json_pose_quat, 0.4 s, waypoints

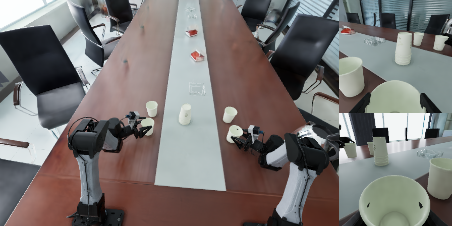R 445 -281 58, 57 82 -5, 82 -57 -2, 66. L 450 218 90, 58 -81 -6, -82 -58 2, 69. Camera -94 65 810, 66 4 -75, 8 -100 2
{"right": {"position": [0.445, -0.281, 0.058], "rotation": [0.328, -0.645, -0.327, -0.608], "gripper": 0.066}, "left": {"position": [0.450, 0.218, 0.090], "rotation": [0.323, 0.649, -0.326, 0.607], "gripper": 0.069}}

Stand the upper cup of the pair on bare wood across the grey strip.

{"right": {"position": [0.445, -0.281, 0.056], "gripper": 0.095}, "left": {"position": [0.451, 0.218, 0.084], "rotation": [0.321, 0.643, -0.328, 0.613], "gripper": 0.094}}
